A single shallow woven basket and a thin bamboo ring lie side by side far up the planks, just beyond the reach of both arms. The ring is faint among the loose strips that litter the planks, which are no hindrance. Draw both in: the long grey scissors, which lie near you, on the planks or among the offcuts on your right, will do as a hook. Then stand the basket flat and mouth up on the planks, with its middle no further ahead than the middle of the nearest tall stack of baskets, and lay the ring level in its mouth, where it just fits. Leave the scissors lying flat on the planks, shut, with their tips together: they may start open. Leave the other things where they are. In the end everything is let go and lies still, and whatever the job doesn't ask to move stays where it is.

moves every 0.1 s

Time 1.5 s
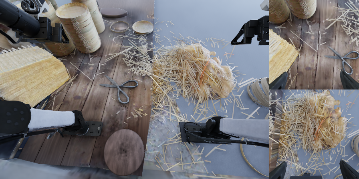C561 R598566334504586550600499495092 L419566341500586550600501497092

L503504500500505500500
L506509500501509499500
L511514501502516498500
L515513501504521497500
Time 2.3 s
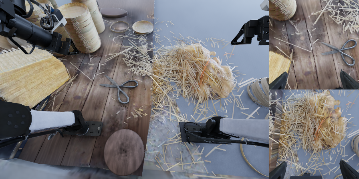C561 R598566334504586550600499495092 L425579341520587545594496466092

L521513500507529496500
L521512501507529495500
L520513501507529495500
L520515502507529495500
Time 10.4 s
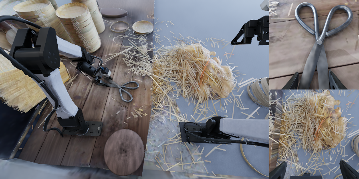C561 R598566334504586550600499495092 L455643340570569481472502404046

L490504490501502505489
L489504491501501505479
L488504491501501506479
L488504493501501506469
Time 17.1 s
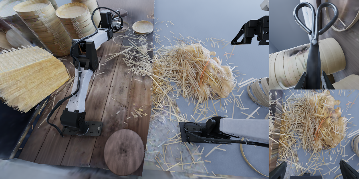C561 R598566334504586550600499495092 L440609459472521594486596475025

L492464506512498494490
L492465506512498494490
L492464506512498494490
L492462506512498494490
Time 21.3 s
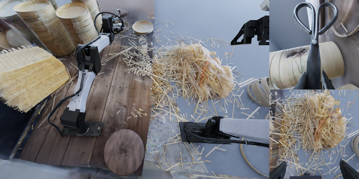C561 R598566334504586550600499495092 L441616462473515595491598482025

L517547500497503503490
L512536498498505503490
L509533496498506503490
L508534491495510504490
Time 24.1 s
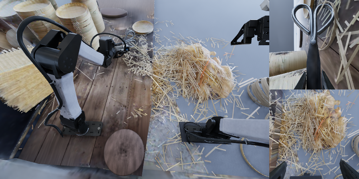C561 R598566334504586550600499495092 L460623406509536593512592463025

L513520451494501504490
L512520449494501504490
L510520451494501504490
L511521451495501504490
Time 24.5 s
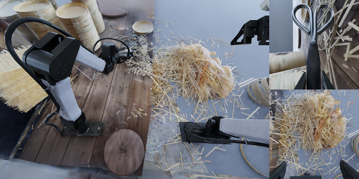C561 R598566334504586550600499495092 L466623394511537592512591461025

L510521449495500504490
L508521452495500504490
L508520450495500504490
L507520449495500504490
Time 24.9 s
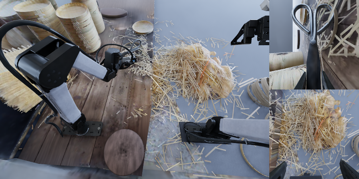C561 R598566334504586550600499495092 L473624381512538592513591461025

L505520452495500504490
L505520452495500504490
L504520450495499505490
L502519453495498505490
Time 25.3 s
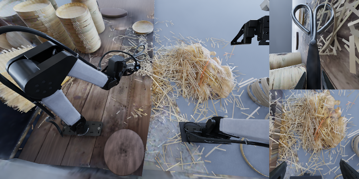C561 R598566334504586550600499495092 L479624368514539591513591460025

L501519452495498505490
L499519451496498505490
L495518461496498506490
L494516466497497506490
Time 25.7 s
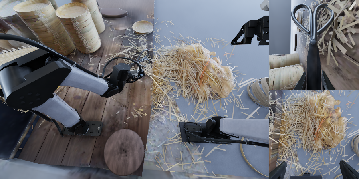C561 R598566334504586550600499495092 L484624358516540590513590458025

L492513468497496507490
L492505470499496509490
L492496476500497510490
L490483487503496511490
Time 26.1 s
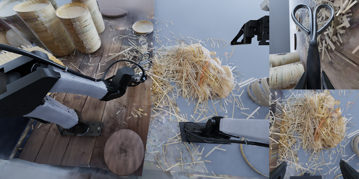C561 R598566334504586550600499495092 L485622350513542590510589456025

L492471495505495511490
L494456504509496512490
L496444509512497512490
L493437514514499513490
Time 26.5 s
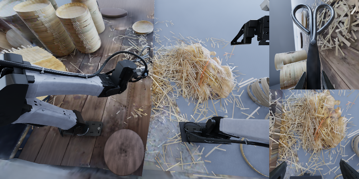C561 R598566334504586550600499495092 L486611351509539592504592461025

L490438518514500516490
L488450527512501517490
L485461536510500517490
L486480541506500515490
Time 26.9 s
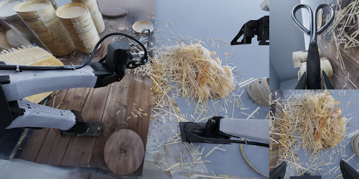C561 R598566334504586550600499495092 L483590359506526596496596474025

L491493542504502512490
L497504542501503510490
L499513542499504510490
L500513542499504508490
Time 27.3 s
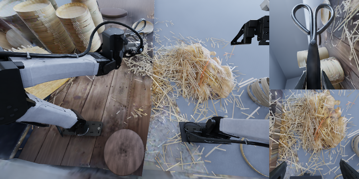C561 R598566334504586550600499495092 L478586375504522597491597478025

L499509543500504506490
L501508530500504505490
L501508530500504505490
L501508534500504505490
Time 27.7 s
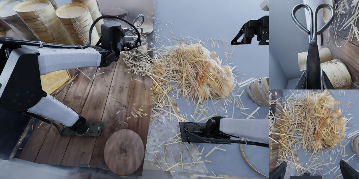C561 R598566334504586550600499495092 L476585387504521598489597480025

L499509542501503504490
L500510530500502504490
L500511530500502504490
L500510535500503504490
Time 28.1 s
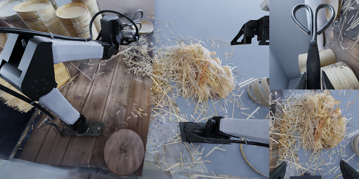C561 R598566334504586550600499495092 L474584398504519598488598482025

L498509543500503504490
L498511531500502504490
L498511531500502504490
L500511535500503504490
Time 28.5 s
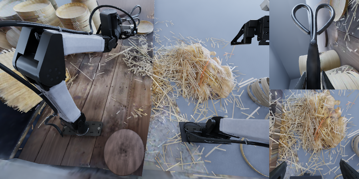C561 R598566334504586550600499495092 L472583409504517598488598484025

L499510542500503504490
L498513530499502504490
L498515530498502504490
L500516535498503504490
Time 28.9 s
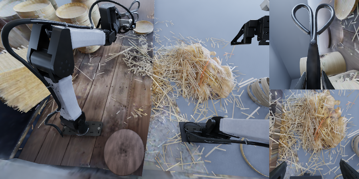C561 R598566334504586550600499495092 L470582421505515599488598486025

L499515543499503504490
L498517531499502504490
L503519530499502504490
L510518534499502504490
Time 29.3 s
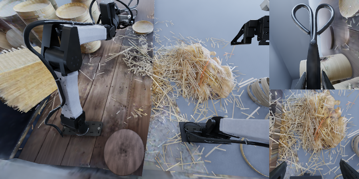C561 R598566334504586550600499495092 L469582432505513599487598488025

L514518538499503503490
L517523537499502503490
L521525537
L523527535499501502490
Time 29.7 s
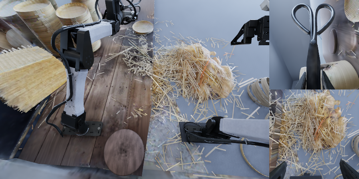C561 R598566334504586550600499495092 L473583445506512599487599489025

L523531529
L520534522
L518534517
L518532513498501501490
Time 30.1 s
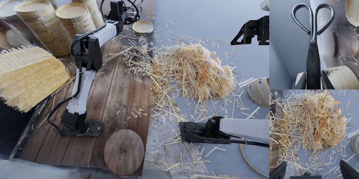C561 R598566334504586550600499495092 L476588453506511599488599490025

L515526507
L513526504
L512525503
L511526503
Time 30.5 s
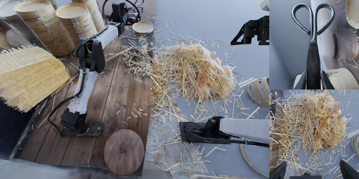C561 R598566334504586550600499495092 L478590455507510599488599491025

L511530502497500502490
L511533502497500502490
L511532502497500502490
L511530502497500502490
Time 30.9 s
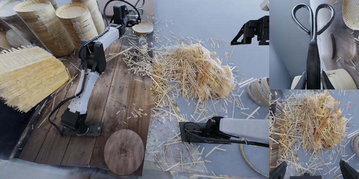C561 R598566334504586550600499495092 L478594456507511599488599490025

L509524501
L509520500
L508519499
L508519499
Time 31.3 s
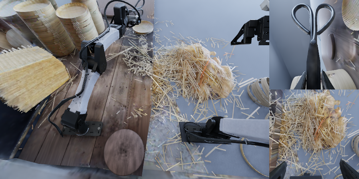C561 R598566334504586550600499495092 L479595456507510599488599490025

L508521499497500502490
L509521499497500502490
L508521499
L508521499
L509521499
L509521499
L509520499
L509520499
L508520499
L508521499
L508521499
L509521499
L509521499
L509521499
L508521499
L508521499
L509521499
L509521499
L508521499
L508521499
L508521499
L509529500497501502490
L511536500497501502490
L511547500497501502490
L511558500496501503490
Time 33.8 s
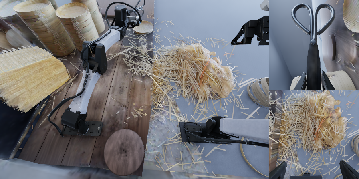C561 R598566334504586550600499495092 L480596457507507599489599493025

L511568500494501503490
L510574501493501504490
L510576500493501504490
L509572499494500504490
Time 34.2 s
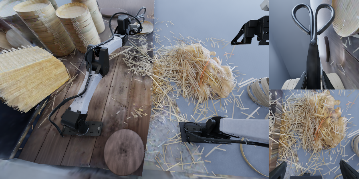C561 R598566334504586550600499495092 L482611457508510599488599491025

L509565498495501503490
L508560498496501503490
L507553497497501502490
L506546497
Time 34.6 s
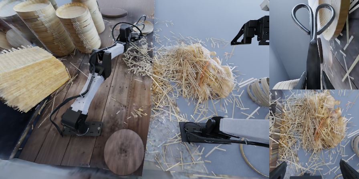C561 R598566334504586550600499495092 L482623458508510599488599491025

L504546493496500504490
L503548490494499505490
L500543483489498509490
L498536477485496513490
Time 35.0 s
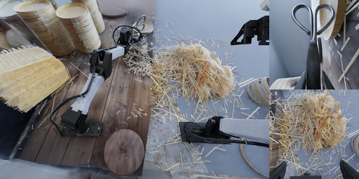C561 R598566334504586550600499495092 L482624456507508599491599493025

L496527471482495518490
L494523468481494520490
L490523464481493521490
L487525461482492521490
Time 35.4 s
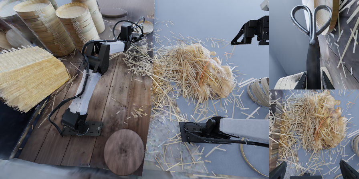C561 R598566334504586550600499495092 L482619448501520598484597481025

L483528459483493520490
L479530457483493520490
L475532457482495520490
L472533457482496520490
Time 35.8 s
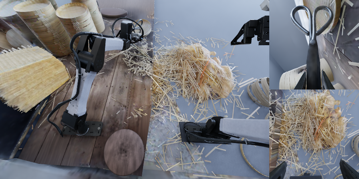C561 R598566334504586550600499495092 L480616438495527596479594473025

L470534457482497520490
L469535457483498520490
L469536457483499520490
L469537456482499520490
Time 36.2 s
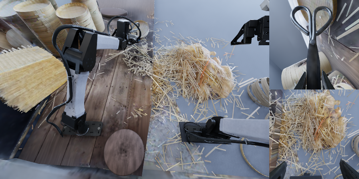C561 R598566334504586550600499495092 L474612428491533594473590466025

L470536457482499520490
L471535458482500520490
L475528465483500518490
L479520471485500517490
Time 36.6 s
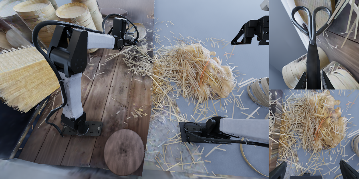C561 R598566334504586550600499495092 L469609419488540591467585458025

L484510479487500514490
L487500485490500512490
L490490490494501510490
L492481494497502507490
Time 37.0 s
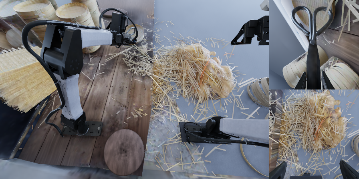C561 R598566334504586550600499495092 L468606416487546588464580453025

L490475497502503502490
L488469499508505497490
L484474505513506491490
L481484507515506489490
